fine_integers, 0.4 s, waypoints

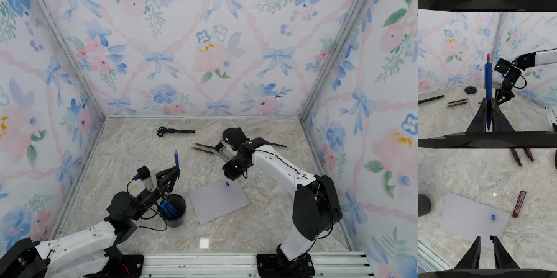R 311 -115 123, 16 25 -95, 67 -73 -8, 23. L 240 83 268, 69 -69 23, -72 -66 20, 9. Camera -126 -18 888, 63 -1 -78, -1 -100 1
31052,-11526,12325,-27433,-10478,-3596,2277,24020,8255,26829,15259,-4538,17679,881

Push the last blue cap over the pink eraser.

32493,-11833,4084,-29253,-11225,115,2374,24020,8255,26829,15268,-4541,17673,0
